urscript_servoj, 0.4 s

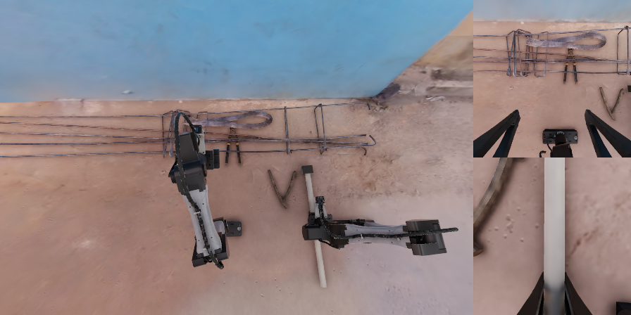R joints 92 78 31 -42 25 89, 66 -129 27, 42 2 -91, 4 -100 -1, 24. L joints 12 79 101 -86 5 11, 277 356 321, 45 0 -89, 0 -100 0, 93. Camera 70 229 1076, 25 0 -97, -1 -100 0
servoj([1.5995, 1.3647, 0.5334, -0.7255, 0.4329, 1.5617]) # right
rq_move(190) # right
servoj([0.2157, 1.3854, 1.7707, -1.5034, 0.0932, 0.1950]) # left
rq_move(0) # left

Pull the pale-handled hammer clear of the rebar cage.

servoj([1.6789, 1.4430, 0.5568, -0.7724, 0.4804, 1.7168]) # right
rq_move(255) # right
